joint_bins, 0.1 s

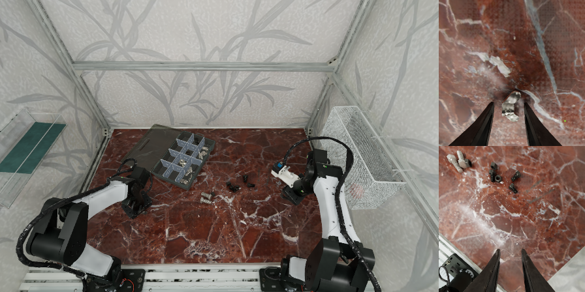R joints -14 75 65 -68 -19 -55, 258 -311 154, 27 27 -93, 69 -72 -1, 31. L joints -13 89 47 -43 -6 -56, 251 268 14, 9 10 -99, 70 -71 -1, 44. Camera -118 -62 888, 64 0 -77, 0 -100 0

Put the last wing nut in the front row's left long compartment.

128 128 128 128 128 128 85 128 128 129 128 128 128 110
